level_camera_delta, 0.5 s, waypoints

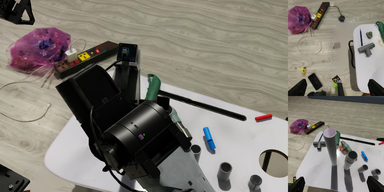R -24 487 417, 10 55 83, 99 2 -13, 94. L -313 509 712, 25 87 44, 88 -2 -47, 95. Camera 817, 0 75 66, 100 0 0

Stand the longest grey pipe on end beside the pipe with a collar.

done
